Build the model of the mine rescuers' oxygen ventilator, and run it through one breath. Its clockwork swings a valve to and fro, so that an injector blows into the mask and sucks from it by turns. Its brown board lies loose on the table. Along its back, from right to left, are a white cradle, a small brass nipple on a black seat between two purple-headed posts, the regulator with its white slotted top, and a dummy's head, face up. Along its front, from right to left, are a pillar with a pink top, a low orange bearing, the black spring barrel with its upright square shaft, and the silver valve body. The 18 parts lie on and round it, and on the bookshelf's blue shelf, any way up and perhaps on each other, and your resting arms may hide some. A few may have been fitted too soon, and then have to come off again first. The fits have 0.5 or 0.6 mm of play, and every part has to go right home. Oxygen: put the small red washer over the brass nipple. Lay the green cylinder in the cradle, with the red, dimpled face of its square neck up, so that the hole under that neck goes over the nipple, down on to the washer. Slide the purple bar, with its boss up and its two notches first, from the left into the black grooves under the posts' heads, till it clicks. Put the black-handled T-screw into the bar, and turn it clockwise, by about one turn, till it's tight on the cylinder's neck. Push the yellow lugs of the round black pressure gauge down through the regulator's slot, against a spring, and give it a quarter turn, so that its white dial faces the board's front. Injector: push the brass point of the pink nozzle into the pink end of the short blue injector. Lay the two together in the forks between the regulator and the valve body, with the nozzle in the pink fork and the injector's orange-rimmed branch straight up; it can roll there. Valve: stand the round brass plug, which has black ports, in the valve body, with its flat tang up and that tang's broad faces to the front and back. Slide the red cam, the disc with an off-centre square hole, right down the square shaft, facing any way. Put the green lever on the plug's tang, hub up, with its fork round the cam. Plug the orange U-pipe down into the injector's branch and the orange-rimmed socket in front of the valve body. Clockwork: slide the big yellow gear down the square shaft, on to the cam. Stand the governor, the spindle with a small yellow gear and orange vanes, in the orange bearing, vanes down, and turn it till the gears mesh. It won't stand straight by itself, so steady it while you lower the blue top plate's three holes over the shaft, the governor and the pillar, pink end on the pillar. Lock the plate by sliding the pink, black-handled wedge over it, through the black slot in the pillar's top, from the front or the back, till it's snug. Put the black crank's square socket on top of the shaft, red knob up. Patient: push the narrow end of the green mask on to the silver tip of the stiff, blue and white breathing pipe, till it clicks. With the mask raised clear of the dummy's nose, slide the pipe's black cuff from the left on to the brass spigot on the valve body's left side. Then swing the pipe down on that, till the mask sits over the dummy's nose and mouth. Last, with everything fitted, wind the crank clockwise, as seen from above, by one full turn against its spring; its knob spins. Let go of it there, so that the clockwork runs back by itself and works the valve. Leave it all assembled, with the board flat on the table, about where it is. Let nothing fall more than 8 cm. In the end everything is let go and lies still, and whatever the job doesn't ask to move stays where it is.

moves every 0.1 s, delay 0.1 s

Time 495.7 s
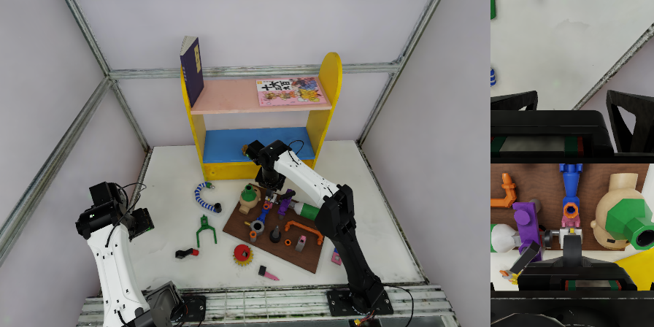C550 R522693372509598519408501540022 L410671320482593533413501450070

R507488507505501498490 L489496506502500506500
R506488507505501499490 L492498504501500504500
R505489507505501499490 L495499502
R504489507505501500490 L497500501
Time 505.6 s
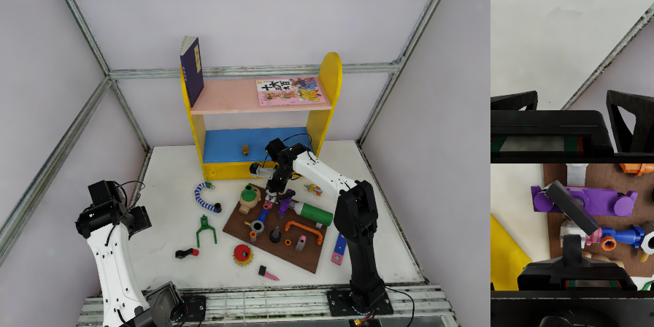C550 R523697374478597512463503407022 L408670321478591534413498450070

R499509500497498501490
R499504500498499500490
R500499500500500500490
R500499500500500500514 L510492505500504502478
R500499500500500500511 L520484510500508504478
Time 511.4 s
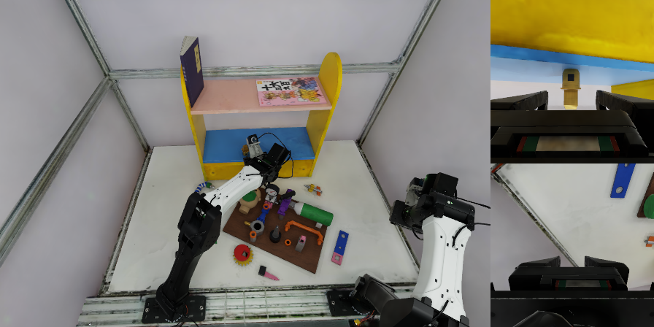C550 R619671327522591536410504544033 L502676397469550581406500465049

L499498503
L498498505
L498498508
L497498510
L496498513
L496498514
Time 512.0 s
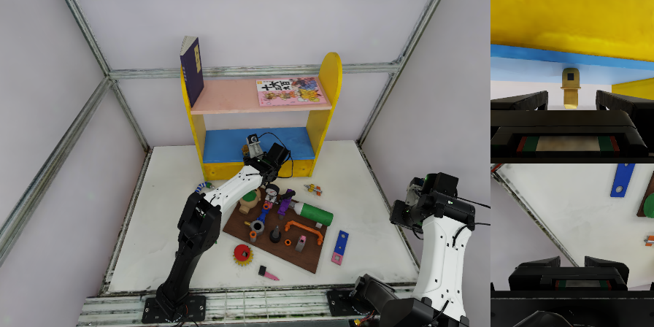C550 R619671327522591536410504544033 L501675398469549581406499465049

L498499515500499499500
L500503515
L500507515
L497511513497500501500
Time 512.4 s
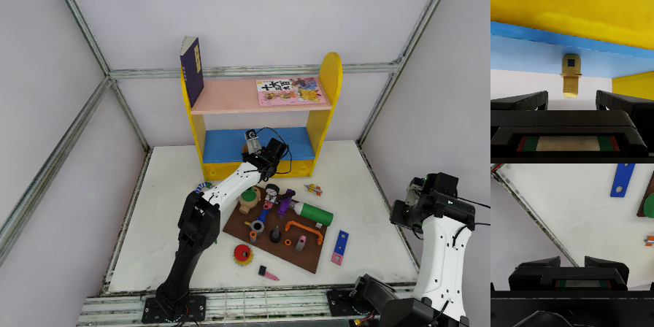C550 R619671327522591536410504544033 L500672401469547582407502464049

L496512513496501501500
L498511511497501501500
L499510511497501500500
L500511512497501500500
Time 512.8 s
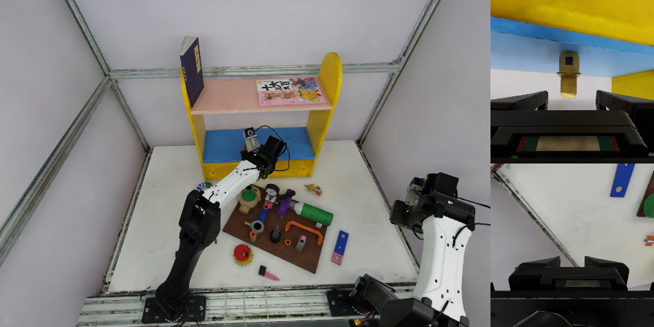C550 R619671327522591536410504544033 L498672404468547582407501463049

L500511513497501500500
L498512513496501500500
L498512513496502500500
L498512513496502500500
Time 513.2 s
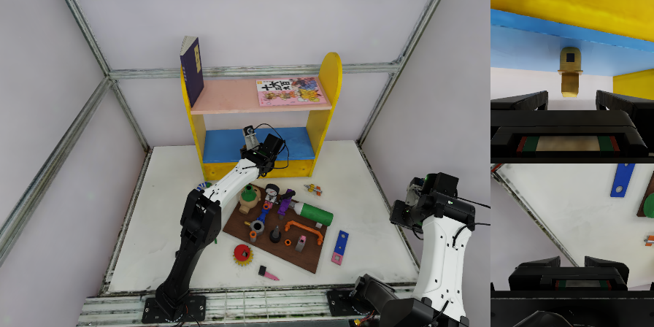C550 R619671327522591536410504544033 L498672407467547582407501463049

L498512513496502500500
L499512513497502500500
L499512513497502500500
L499512513497501500500
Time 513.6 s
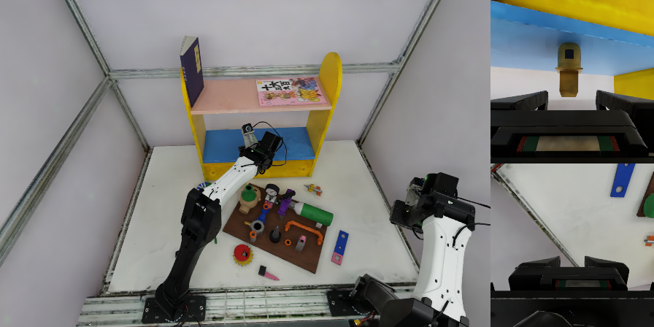C550 R619671327522591536410504544033 L496672409467547582407500463049

L501511512497501499500
L501511509497501499500
L501513505496502500500
L501513504496502500500
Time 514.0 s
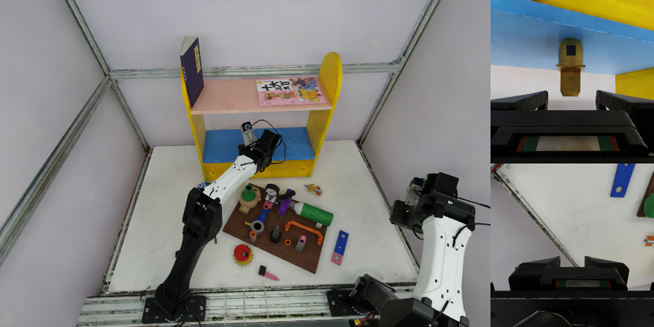C550 R619671327522591536410504544033 L496672411467547582407501463049

L501513504496502500500
L501513504497501500500
L501513504497501500500
L501512504497501500500
L501513504497501500500
L501512504497501500500
L501513504497501500500
L501512504497501500500
L501513504497501500500
L501513504497501500500
L501513504497501500500
L501512504497501500500
L501512504497501500500
L501511504497501500500
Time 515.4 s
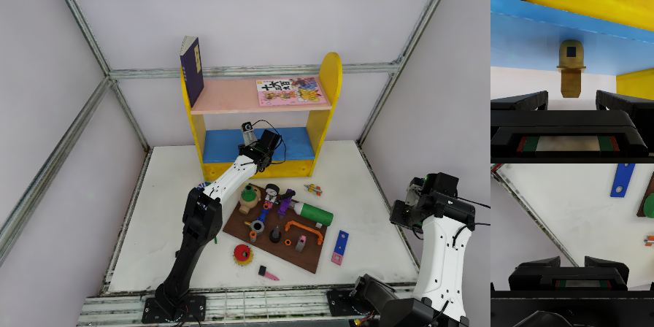C550 R619671327522591536410504544033 L496673411468548582407500463049

L500510504
L500508503
L500508503
L500507503
L501508503
L501508503
L501507503
L501507503
L501508503
L501507503
L501507503
L501507503
L501507503
L500511506497501499500
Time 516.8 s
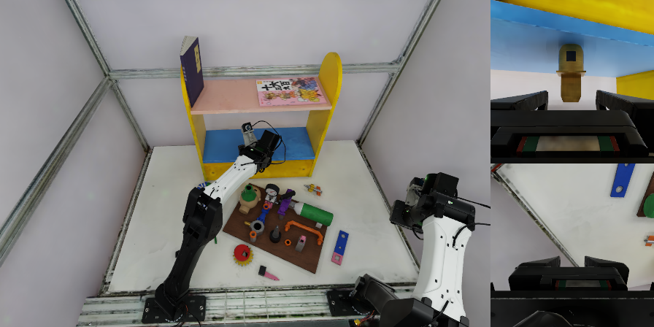C550 R619671327522591536410504544033 L496673411468548582407500463049

L500514508496502499500
L499513507497502499500
L500510505497502499500
L501505503498501499461
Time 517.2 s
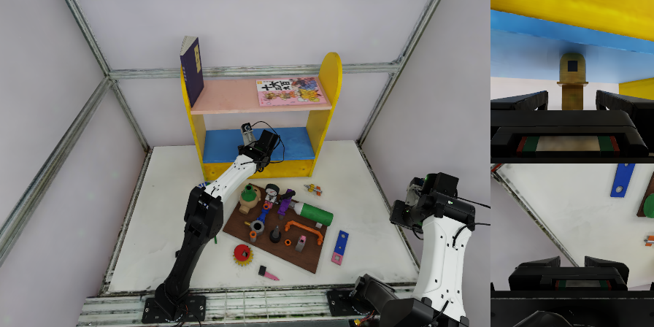C550 R619671327522591536410504544033 L496676413469551580407500464049

L502504502499501499461
L501503501499501500479
L501503500499501500490
L501503501499500500490
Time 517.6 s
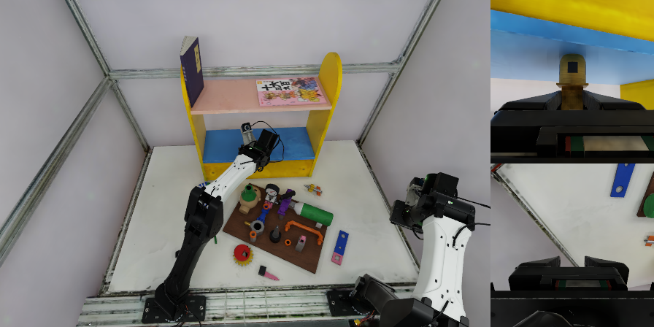C550 R619671327522591536410504544033 L496676414469551580406500465020

L501503500499500500490
L501502500
L501501500500500500490
L500500499
L500499499501500500490
L500498499
L500497498
L499491498
L499485498
L500482493
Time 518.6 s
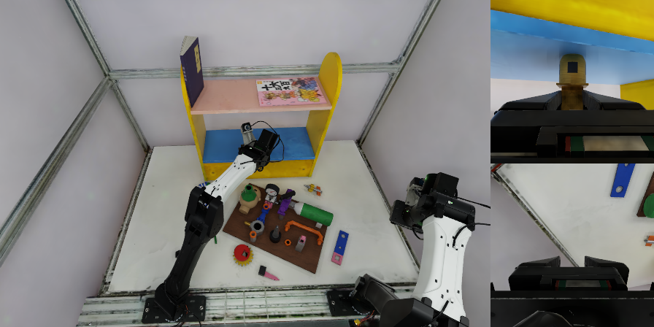C550 R619671327522591536410504544033 L496676413469552580406499465020

L500481491
L501481490503499499490
L501478489504499499490
L500477488505499498490
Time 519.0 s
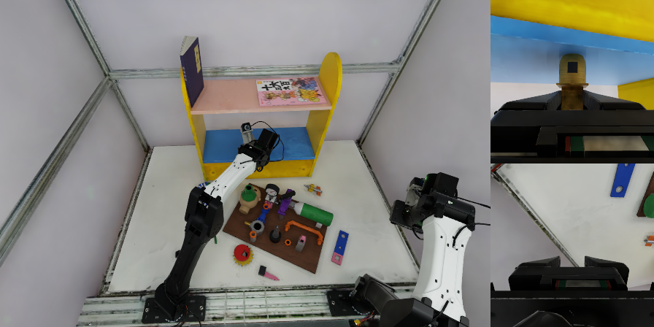C550 R619671327522591536410504544033 L495676412469553579406497465020

L499475486505499498490
L499473485505499498490
L500473487505499498490
L500473490505498497490
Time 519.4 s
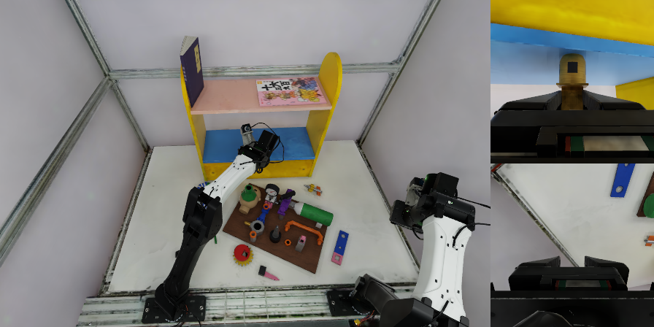C550 R619671327522591536410504544033 L495676410468553579406495465020

L499473492506498497490
L499473492506498497490
L499473492506498497490
L499473492506498497490
L499473493506498497490
L499473493506498497490
L499473493506498497490
L499473493506498497490
L499473493506498497490
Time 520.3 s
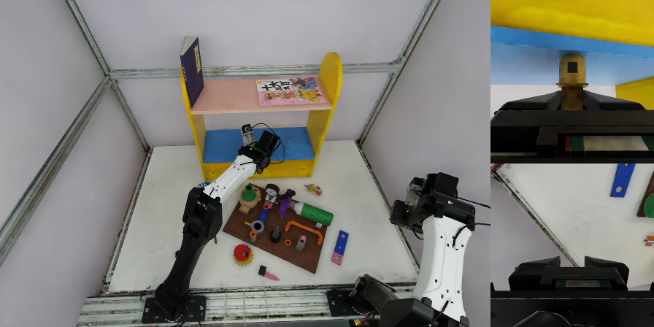C550 R619671327522591536410504544033 L495676409468553578406495465020

L498474494506498497490
L497477497505498498490
L497485499504498499490
L498495501
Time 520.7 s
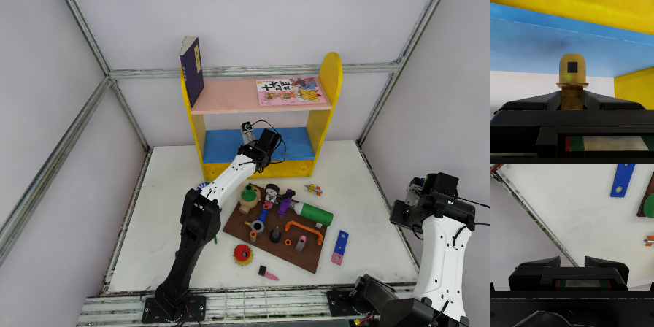C550 R619671327522591536410504544032 L496670407469551580406499465020

L498498502
L499498502
L499498502
L499498502
L499498502
L499498502
L499498502
L499498502
L499498502
L499498502
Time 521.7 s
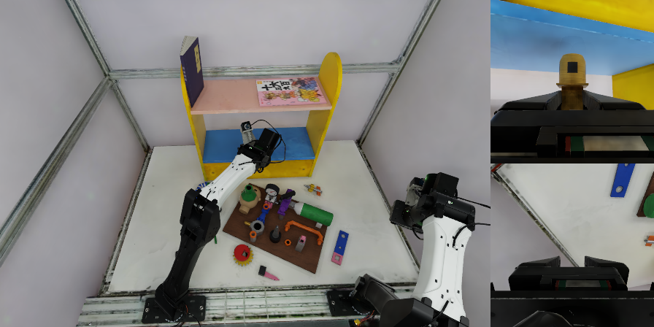C550 R619671327522591536410504544032 L495670407468551580407498464020

L500499502
L500499502
L503496495504504493490
L505492487506509488490
L513489466512520479490
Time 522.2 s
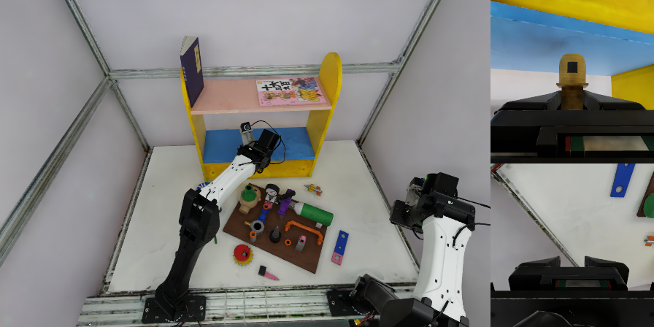C550 R619671327522591536410504544032 L494673404469552580406498465020

L524478453520530469490
L533474440523535468490
L544467438525538470490
L549469436523541480490
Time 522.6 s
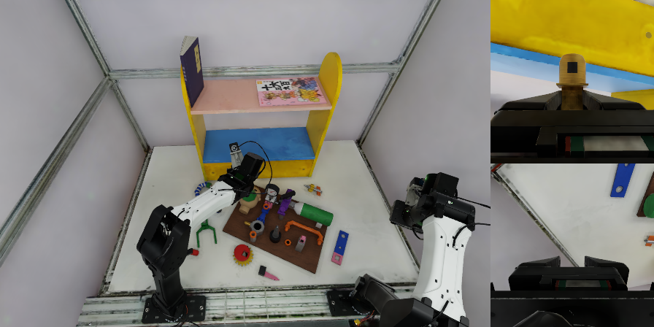C550 R619671327522591536410504544032 L494674382501546589403523489020

L546476431520543491490
L539489428514542505490
L535498426510540515490
L529522435503529522490
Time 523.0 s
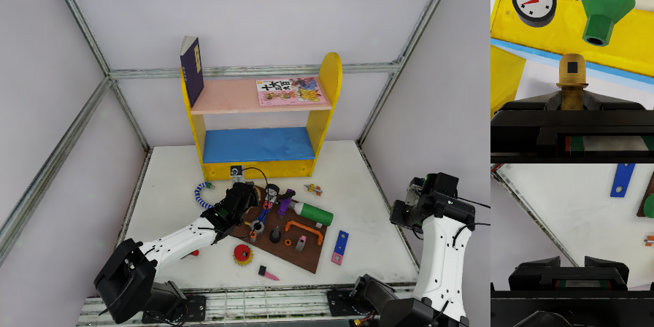C550 R619671327522591536410504544032 L502672358535537586407523528020

L523546443496519527490
L513571463494510525490
L503584480494504521490
L498572495496501513490
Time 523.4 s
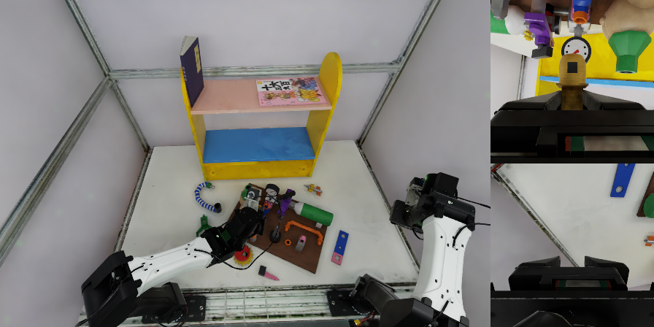C550 R619671327522591536410504544032 L508687341540548578410505543020

L500547502500500506490
L508513505504501498490
L512497507505502495490
L510497506504502496490
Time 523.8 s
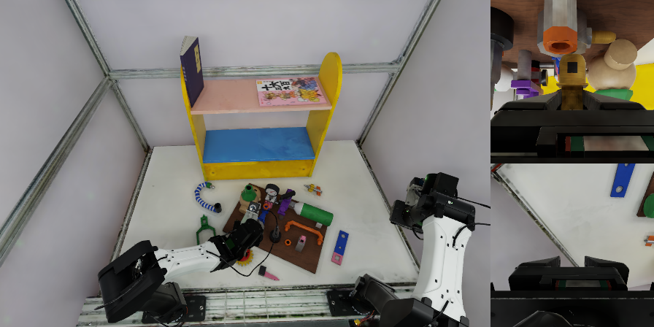C550 R619671327522591536410504544032 L505698341535552578409500541020

L508502503502503499490
L507504502
L506506501
L506506501
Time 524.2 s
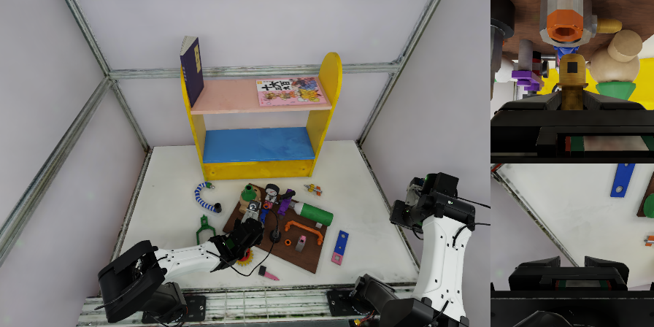C550 R619671327522591536410504544032 L506697342535551579409500541020

L506506501
L506506501
L506506501
L506506500
L505504500
L504502499
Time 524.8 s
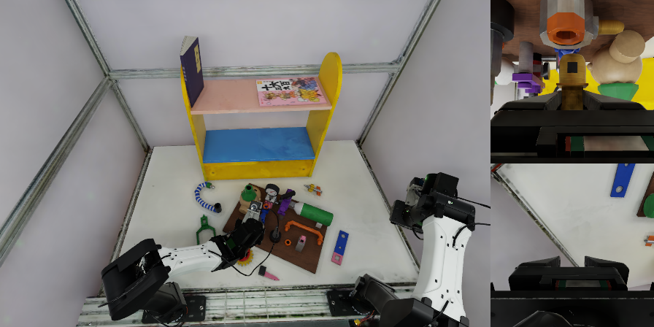C550 R619671327522591536410504544032 L507698342536550579409499542020

L503501499
L503502498
L502502498
L502502498
L502502499
L502502498
L502503498
L503502498
L502502498
L502503499
L502502499
L502502498
L503503498
L502503498
L502502498
L502503498
L502503498
L503504497498502499490
L504505495497503499490
L504507495498502499490
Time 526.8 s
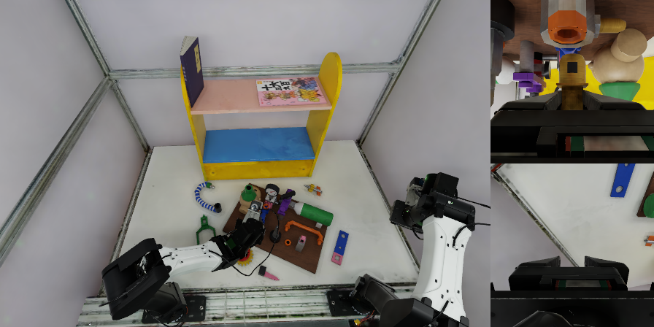C550 R619671327522591536410504544032 L507698342536550579409499543020

L503509496498502499490
L503511497
L503511498
L503507498
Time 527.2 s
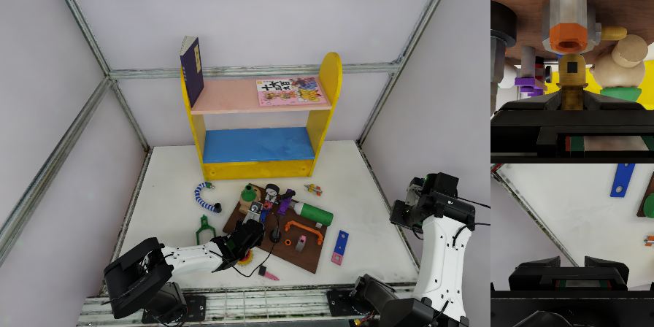C550 R619671327522591536410504544032 L507700342536551578410499543020

L503503498
L503501498
L503501498
L503501498
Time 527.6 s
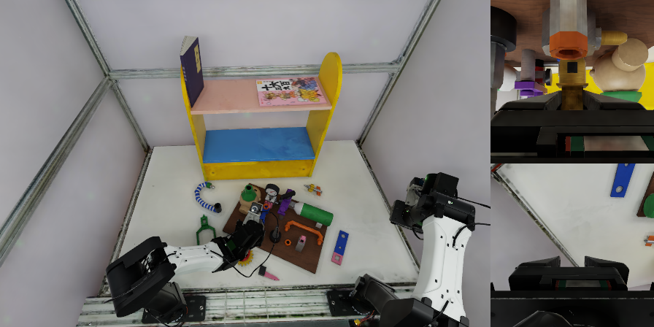C550 R619671327522591536410504544032 L507701342537551578410499543020

L503502498
L503502498
L503502498
L503502498
L503502497
L502502498
L502502498
L501502499
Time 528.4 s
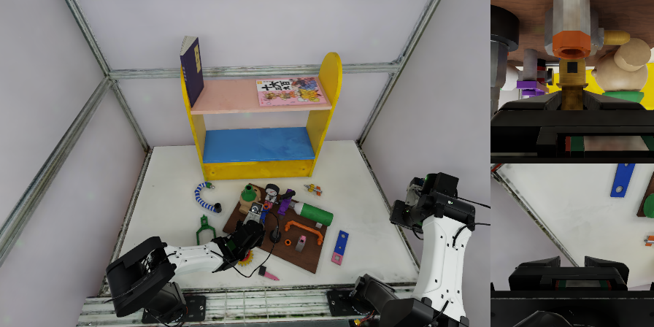C550 R619671327522591536410504544032 L508701342538551578410500544020

L501502499
L501502499
L501502499
hold
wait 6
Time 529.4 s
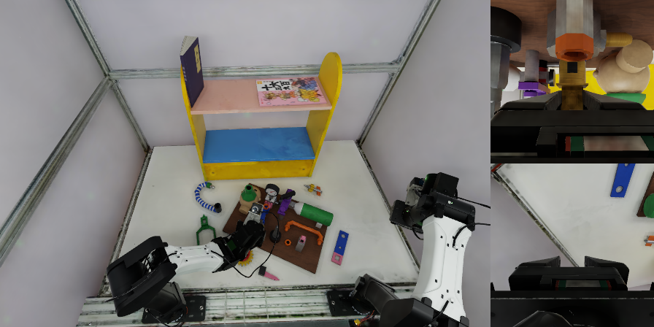C550 R619671327522591536410504544032 L508701341538551577410500544020

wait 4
L499501500
L498502501501499500490
L498504501
L499504501
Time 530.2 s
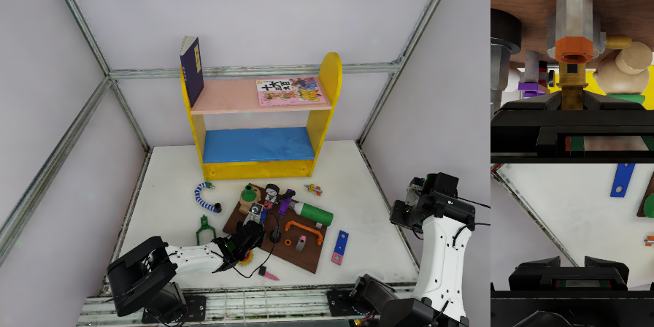C550 R619671327522591536410504544032 L508702341538551577410501544020

L499505501
L500506502
L499508502
L499510501
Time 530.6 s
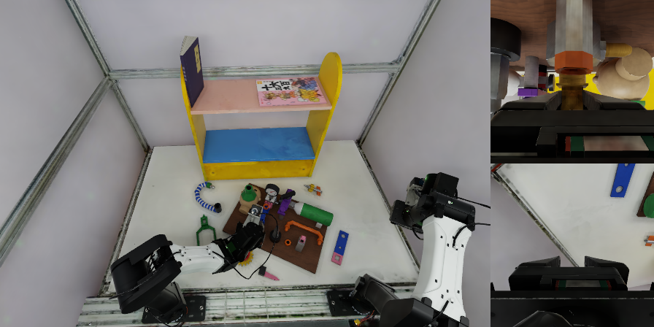C550 R619671327522591536410504544032 L508704341538551578410500544020

L500509501
L500508501
L500506501
L500506501
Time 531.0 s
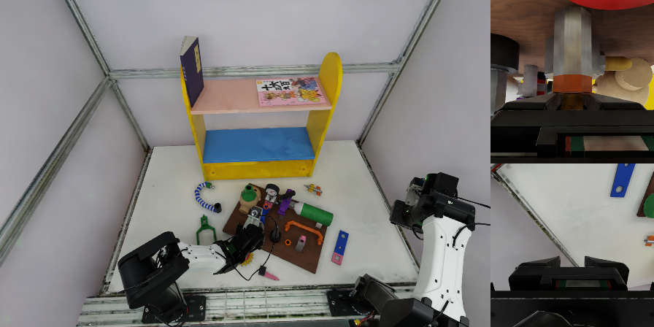C550 R619671327522591536410504544032 L508707342538550578410500544020

L500509500
L500509500
L500510500
L500500500500500500490
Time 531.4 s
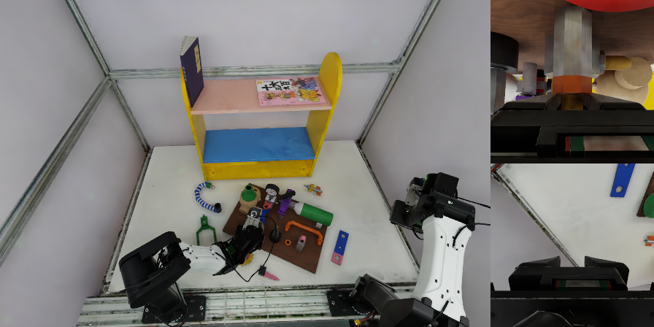C550 R619671327522591536410504544032 L508707342538548579410501543020

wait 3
L499504499
L498507498498501503490
L497510497497501504490
L496513496496501505490
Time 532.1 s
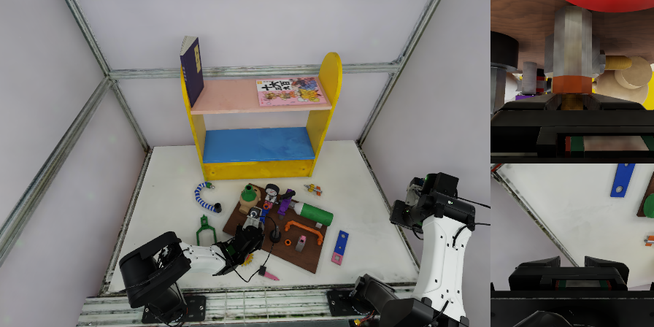C550 R619671327522591536410504544032 L508707342538548579410501543020

L494516495495501506490
L493519494494501508490
L492523493494501509490
L491526492493502510490
L490529491492502511490
L489532490491502512490
L488534489490502513490
L487537489490502514490
L486538489489502515490
L485540488489503516490
L484543487488503517490
L484544486488503517490
L485543486488501517490
L484543486488499517490
L483543487488497517490
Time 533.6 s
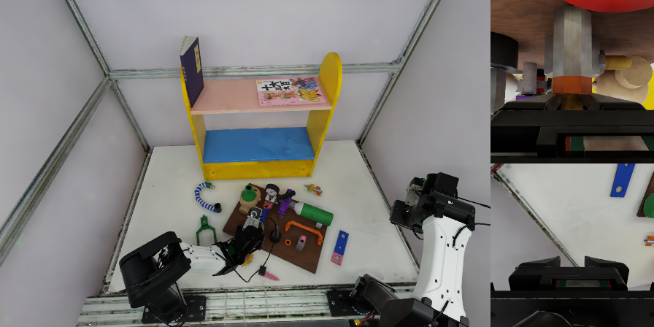C550 R619671327522591536410504544032 L508707342538548579410500543020

L484543487488495516490
L484543487487498516490
L483543487487502515490
L483543486486506514490
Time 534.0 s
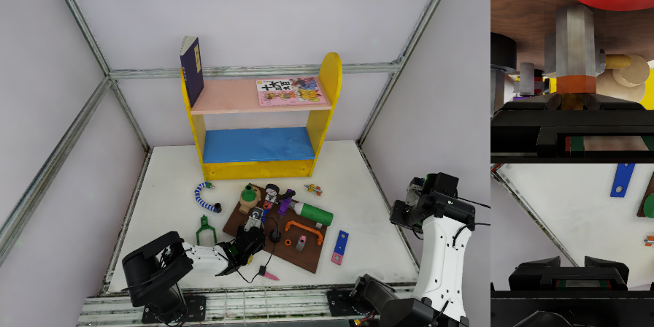C550 R619671327522591536410504544032 L508707342534548581408498540020

L485543485486509513490
L485543484486512513490
L485543484486513513490
L485543484486509514490
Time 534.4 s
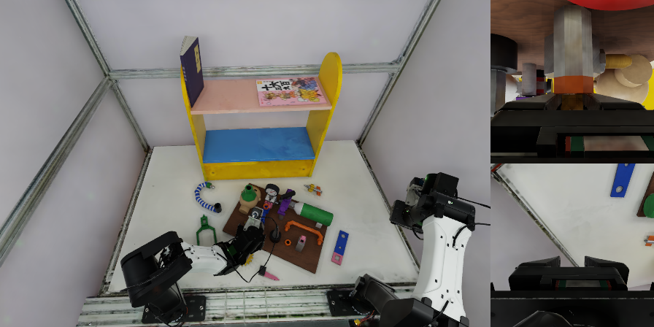C550 R619671327522591536410504544032 L508707342539548579411498545020

L485543484486505514490
L485543484487501515490
L484543485487500515490
L484543485487500515490
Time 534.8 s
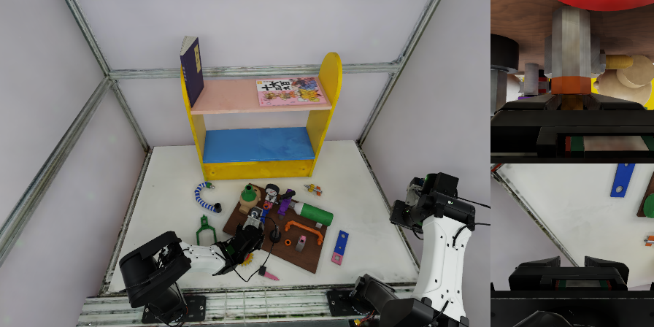C550 R619671327522591536410504544032 L508707342539548578411499545020

L483543486487500515490
L483543486487500515490
L483543486487500515490
L483543486487500515490
L483543486487500515490
L483543486487500515490
L483543486487500515490
L488533489490500511490
L492522493493500508490
L496512496496500504490
L500502500499500500490
L500502499
L500502499
L500502499499500501514
L500502499499500501511
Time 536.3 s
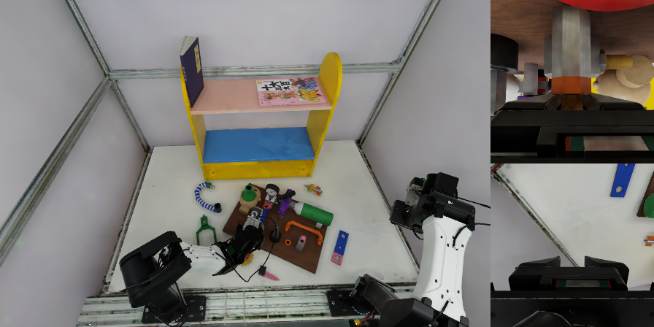C550 R619671327522591536410504544032 L508707342539548579411499545022

L500503499499500501508
L498504499
L495502494
L492500489498500503500
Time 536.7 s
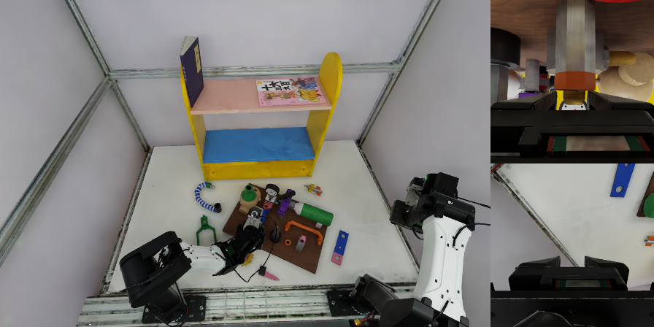C550 R619671327522591536410504544032 L509706342540547579411501545031

L486494479498500503500
L480489471498499503500
L476487467491499503540
L472491468484499504540
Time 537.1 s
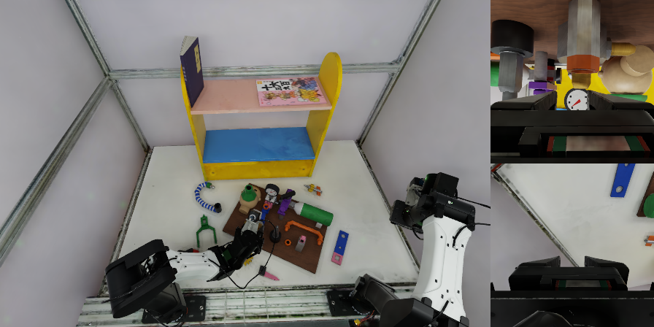C550 R619671327522591536410504544032 L508699334545544578412505548049

L467499473469493504539
L468504475456489504519
L470508478448483503510
L467515475444479503500
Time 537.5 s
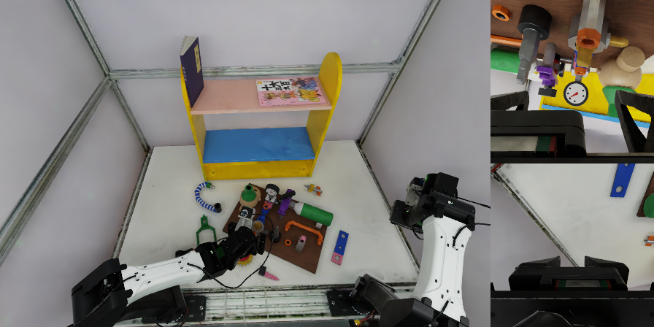C550 R619671327522591536410504544032 L504690331543560567410523537088

L465523470442475505500
L465527468441472506500
L467523468443468505500
L468517467446465504500
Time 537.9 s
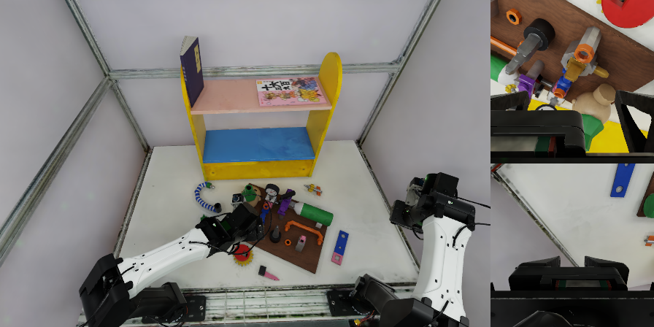C550 R619671327522591536410504544032 L499692329532586540407535498088

L470513467448463504500
L472510468449462505500
L473510468450460506500
L474511468451459506500
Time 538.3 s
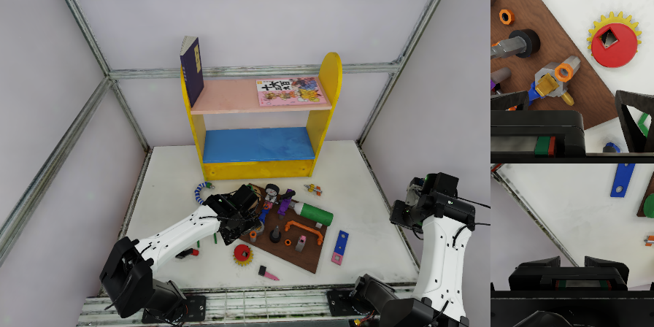C550 R619671327522591536410504544032 L495695327524596511417526451088

L480526465461469506500
L485540464471480506500
L490540466480490505500
L493533474486494505500
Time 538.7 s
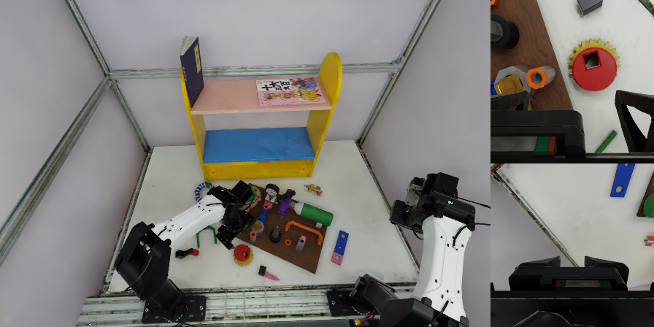C550 R619671327522591536410504544032 L492705322522597491433508426088

L496517483491497503500
L495507486493498503500
L493506485493499504500
L493506485493499504500
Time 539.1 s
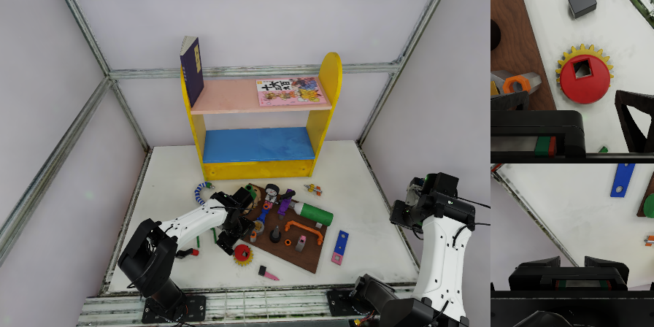C550 R619671327522591536410504544032 L492707321522597489435506425088

L493506486493500504500
L493506486493500504500
L493506486493500504500
L493506486493500503500
L493506486493500503500
L493506486493500504500
L493506486493500504500
L493506486493500504500
L493506486493500504500
L493509484492500504500
L492511482491500504500
L492513480491501505500
L491515478490501505500
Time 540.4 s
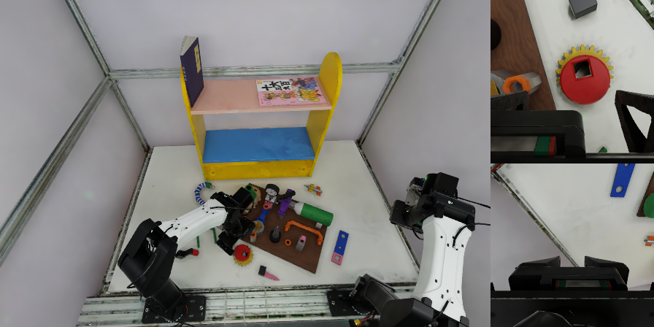C550 R619671327522591536410504544032 L492707321522597489435506424088

L491517476489501506500
L491520474488501506500
L500500500500500500500
hold
